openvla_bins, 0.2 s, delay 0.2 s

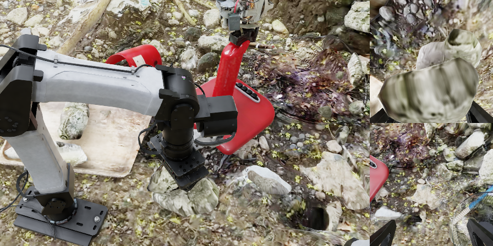R 419 -48 654, 12 18 98, 96 22 -15, 95. L -17 105 777, -3 61 79, 57 66 -49, 81. Camera 779, 0 -62 -79

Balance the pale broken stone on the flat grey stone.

128 128 128 128 128 128 255 128 128 128 127 128 129 190
